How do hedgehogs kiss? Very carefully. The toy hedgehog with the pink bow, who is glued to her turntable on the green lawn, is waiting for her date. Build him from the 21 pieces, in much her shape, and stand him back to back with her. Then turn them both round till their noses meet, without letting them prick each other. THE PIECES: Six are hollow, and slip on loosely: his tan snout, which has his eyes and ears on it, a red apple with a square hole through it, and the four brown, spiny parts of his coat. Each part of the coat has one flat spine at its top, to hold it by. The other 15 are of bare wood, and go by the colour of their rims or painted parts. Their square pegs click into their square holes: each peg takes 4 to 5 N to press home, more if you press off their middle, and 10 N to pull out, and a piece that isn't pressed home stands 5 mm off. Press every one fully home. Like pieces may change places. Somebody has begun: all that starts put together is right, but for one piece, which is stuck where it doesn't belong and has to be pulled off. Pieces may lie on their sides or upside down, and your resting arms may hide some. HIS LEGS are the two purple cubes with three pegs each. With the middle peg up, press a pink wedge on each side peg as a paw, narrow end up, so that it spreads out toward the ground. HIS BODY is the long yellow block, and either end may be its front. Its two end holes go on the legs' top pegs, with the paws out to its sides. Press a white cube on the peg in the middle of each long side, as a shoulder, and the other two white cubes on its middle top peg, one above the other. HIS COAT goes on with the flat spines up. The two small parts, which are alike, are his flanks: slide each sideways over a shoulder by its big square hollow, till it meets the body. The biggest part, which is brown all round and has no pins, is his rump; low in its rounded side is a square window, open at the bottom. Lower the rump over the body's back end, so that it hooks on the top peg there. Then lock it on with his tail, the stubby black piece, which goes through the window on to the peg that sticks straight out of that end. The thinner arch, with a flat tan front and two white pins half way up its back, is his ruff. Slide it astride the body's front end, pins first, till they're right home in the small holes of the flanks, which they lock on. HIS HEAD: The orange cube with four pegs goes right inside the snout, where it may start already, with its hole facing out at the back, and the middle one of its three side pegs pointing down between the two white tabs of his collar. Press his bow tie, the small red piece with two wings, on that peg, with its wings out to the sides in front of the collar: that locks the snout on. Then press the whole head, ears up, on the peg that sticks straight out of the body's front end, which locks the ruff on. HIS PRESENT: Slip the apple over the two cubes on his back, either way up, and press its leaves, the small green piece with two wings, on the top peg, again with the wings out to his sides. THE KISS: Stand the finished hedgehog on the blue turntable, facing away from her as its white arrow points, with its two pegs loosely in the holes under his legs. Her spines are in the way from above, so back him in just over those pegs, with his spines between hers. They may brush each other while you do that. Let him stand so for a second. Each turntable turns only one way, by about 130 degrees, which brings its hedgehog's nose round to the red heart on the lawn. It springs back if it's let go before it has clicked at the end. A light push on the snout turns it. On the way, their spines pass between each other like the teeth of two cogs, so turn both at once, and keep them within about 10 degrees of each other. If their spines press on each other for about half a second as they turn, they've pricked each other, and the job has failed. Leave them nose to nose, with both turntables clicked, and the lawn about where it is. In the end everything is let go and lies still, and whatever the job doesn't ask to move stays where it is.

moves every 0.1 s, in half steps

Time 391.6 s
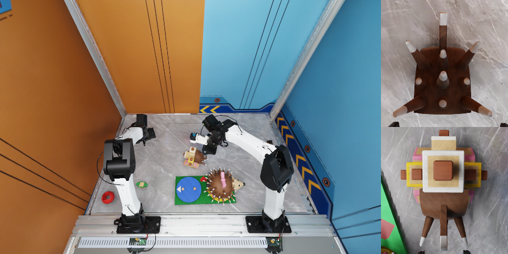C549 R516688367466594509527500596030 L424709406485587548594497535081

R500504500 L492506497497498506500
R500504500 L490508497497498506500
R500504500 L490508497497498505500
R500504500 L490506497497498505500
R500504500 L492508497497498505500
R500504500 L492506497497498505500
L492506497497498505500
L492506497497498505500
L492508497497498505500
L492506497497498505500
L492506499497498505500
L492508497497498505500
L492506499
L494506499
L491520505
L487532512
